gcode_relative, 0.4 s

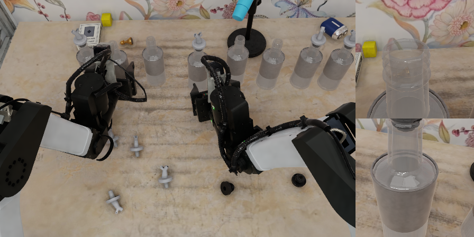R 477 -36 74, 93 22 -28, 25 -97 6, 68. L 524 192 90, 98 -10 -16, -10 -100 1, 69. Camera -8 0 705, 52 5 -85, 3 -100 -4

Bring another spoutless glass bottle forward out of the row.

T1 G91 G1 X-71.4 Y-41.0 Z-22.5 A-14.0 B24.8 C1.5 S33.6
T2 G91 G1 X1.3 Y-0.2 Z0.6 A0.1 B-0.4 C-0.3 S70.2
